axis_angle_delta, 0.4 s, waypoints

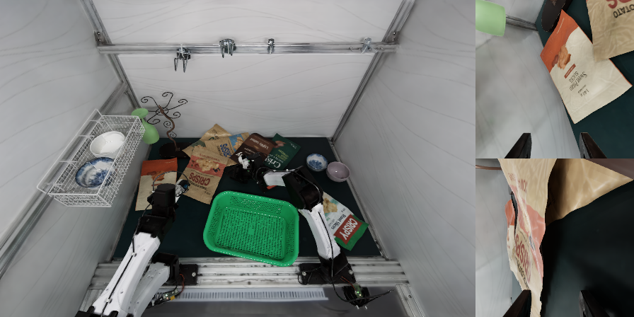R 462 86 28, 25 86 -44, 7 -47 -88, 40. L 259 357 189, 74 44 -51, -29 -48 -83, 41. Camera -132 50 885, 64 -1 -77, -1 -100 0

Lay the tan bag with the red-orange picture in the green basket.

right position: 0.4 0.6 1.4; rotation: 0.95 -0.30 0.00 3.9; gripper: 4.0
left position: -0.1 0.1 0.0; rotation: 0.72 0.53 0.44 0.5; gripper: 4.0
